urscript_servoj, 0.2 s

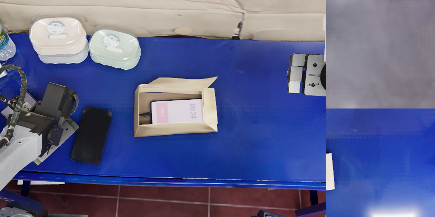R joints -13 78 98 -85 -5 -10, 274 -298 306, 44 -1 -90, -3 -100 0, 93. L joints -14 75 33 -39 -19 -62, 220 252 30, 23 28 -93, 76 -65 -1, 84. Camera -26 -35 917, 35 1 -94, 4 -100 0
servoj([-0.2353, 1.3627, 1.7183, -1.4788, -0.0894, -0.1810]) # right
rq_move(0) # right
servoj([-0.2494, 1.3132, 0.5834, -0.6810, -0.3372, -1.0822]) # left
rq_move(25) # left

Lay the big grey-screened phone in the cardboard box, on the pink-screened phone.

servoj([-0.2413, 1.1644, 0.7281, -0.8680, -0.2958, -0.8471]) # left
rq_move(138) # left
